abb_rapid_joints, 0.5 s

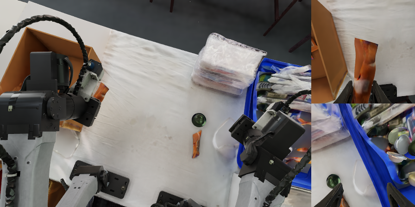R joints -16 74 54 -39 -1 3, 309 -243 149, 49 -13 -86, -31 -95 -4, 69. L joints 20 68 73 -82 8 25, 210 208 225, 27 -4 -96, -10 -99 1, 32. Camera 150 3 775, 21 7 -97, 33 -95 0
T_ROB_R: MoveAbsJ [-16.3,74.0,54.0,-39.3,-0.8,2.6], vmax, fine, tool0;
T_ROB_R: g_MoveTo 68.5;
T_ROB_L: MoveAbsJ [20.1,67.5,73.0,-81.5,7.6,25.0], vmax, fine, tool0;
T_ROB_L: g_MoveTo 31.5;

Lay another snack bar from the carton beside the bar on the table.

T_ROB_R: MoveAbsJ [-26.6,81.5,54.5,-25.0,11.0,28.9], vmax, fine, tool0;
T_ROB_R: g_MoveTo 68.0;
T_ROB_L: MoveAbsJ [-26.5,67.1,54.7,-66.4,-7.4,-33.7], vmax, fine, tool0;
T_ROB_L: g_MoveTo 26.7;
